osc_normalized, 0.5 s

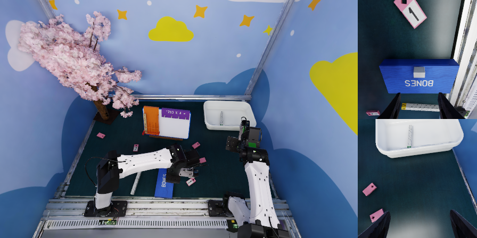R 264 -358 211, 65 -13 -75, -21 -98 0, 79. L 130 -27 104, 2 9 -100, -100 9 -1, 50. Camera -135 -51 894, 63 -1 -78, 0 -100 1

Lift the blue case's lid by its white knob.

[-0.001, 0.002, -0.006, 0.005, 0.003, -0.002, -0.67, -0.004, 0.025, -0.279, 0.001, 0.010, -0.001, -0.06]
